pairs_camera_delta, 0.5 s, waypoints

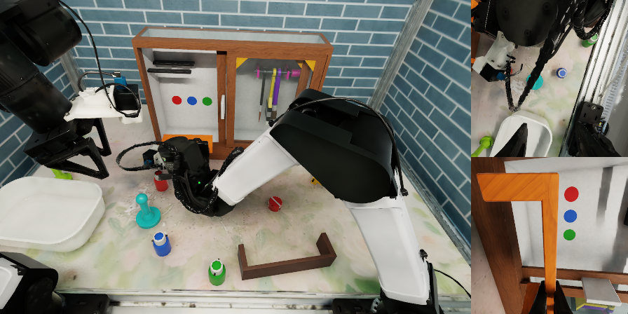R -100 -37 624, -6 -56 83, 6 -83 -55, 8. L -213 6 383, 30 65 70, 28 64 -71, 51. Camera 522, 3 -74 -68

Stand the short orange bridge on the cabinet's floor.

R: position x=+3 y=+7 z=+22 rotation rx=-1.4 ry=+4.3 rz=-0.1 grip=-8 | L: position x=+1 y=+7 z=-3 rotation rx=-2.1 ry=+0.8 rz=-0.7
